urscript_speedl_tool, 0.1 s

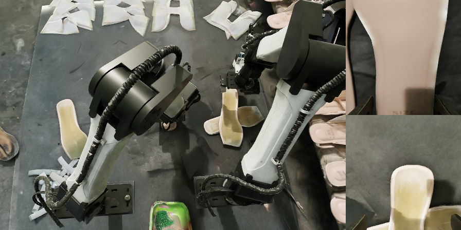R 259 680 319, -2 100 0, 100 2 -6, 94. L 1 721 240, -9 95 30, 99 6 9, 69. Camera 749, 3 95 30, 100 -3 0

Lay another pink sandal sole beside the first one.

speedl(in_tool([0.001, -0.005, -0.002, -0.01, 0.00, -0.04]), a=5) # right
rq_move(0) # right
speedl(in_tool([0.000, 0.000, 0.000, 0.02, 0.03, 0.00]), a=5) # left
rq_move(108) # left
